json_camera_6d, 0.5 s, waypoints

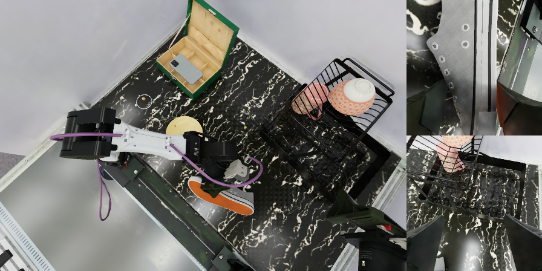R 334 147 392, 47 -71 52, 86 49 -11, 84. L 49 187 678, 45 75 48, -27 63 -73, 61. Camera 763, 0 -24 -97
{"right": {"position": [0.334, 0.147, 0.392], "rotation": [0.180, -0.502, -0.846, 0.863, 0.494, -0.110], "gripper": 0.084}, "left": {"position": [0.049, 0.187, 0.678], "rotation": [0.852, -0.195, -0.485, -0.270, 0.630, -0.728], "gripper": 0.061}}

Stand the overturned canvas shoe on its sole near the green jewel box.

{"right": {"position": [0.334, 0.147, 0.392], "rotation": [0.180, -0.502, -0.846, 0.863, 0.494, -0.110], "gripper": 0.084}, "left": {"position": [0.060, 0.141, 0.631], "rotation": [0.837, -0.245, -0.490, 0.042, 0.921, -0.388], "gripper": 0.038}}
